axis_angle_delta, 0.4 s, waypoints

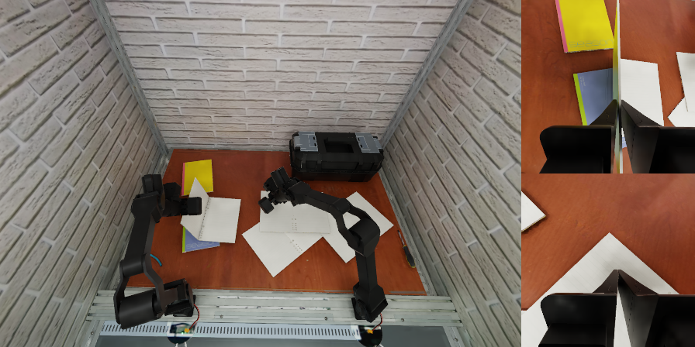R 428 -6 51, 48 29 -83, 65 -75 11, 0. L 305 331 150, 51 -22 -83, -4 -97 23, 2. Camera -122 52 890, 63 0 -78, 1 -100 1

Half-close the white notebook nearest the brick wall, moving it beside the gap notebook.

right position: -0.3 -0.9 0.0; rotation: -0.10 0.66 -0.74 1.0
left position: 0.0 0.0 -0.4; rotation: 0.66 0.71 0.26 0.2; gripper: 0.0
